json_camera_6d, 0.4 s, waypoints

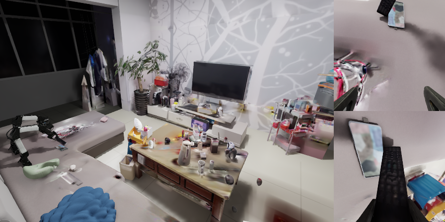R -1460 361 2167, 37 67 64, 48 -73 49, 45. L -1723 296 2365, 63 77 -5, -49 34 -80, 93. Camera 1366, 0 -92 -40
{"right": {"position": [-1.460, 0.361, 2.167], "rotation": [-0.798, -0.121, 0.591, 0.476, -0.728, 0.494], "gripper": 0.045}, "left": {"position": [-1.723, 0.296, 2.365], "rotation": [0.603, -0.533, -0.594, -0.489, 0.342, -0.803], "gripper": 0.093}}

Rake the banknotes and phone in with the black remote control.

{"right": {"position": [-1.450, 0.326, 2.162], "rotation": [-0.785, -0.120, 0.608, 0.474, -0.748, 0.465], "gripper": 0.000}, "left": {"position": [-1.723, 0.295, 2.365], "rotation": [0.603, -0.533, -0.594, -0.489, 0.341, -0.803], "gripper": 0.094}}
